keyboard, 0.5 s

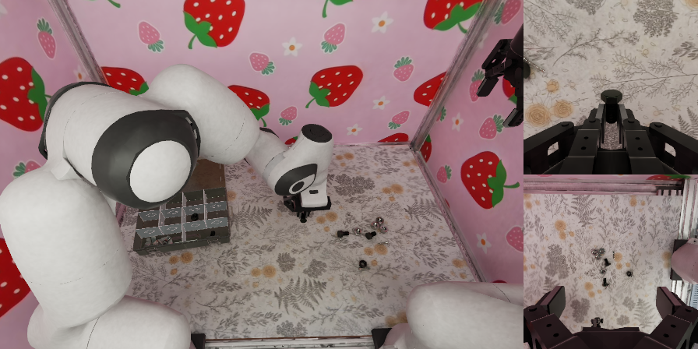R 429 347 445, 0 100 0, 3 0 -100, 85. L 108 764 485, -1 100 0, -100 -1 -6, 11. Camera 866, -2 77 64, 100 2 0

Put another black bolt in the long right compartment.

L> a143 r1 s11 x11
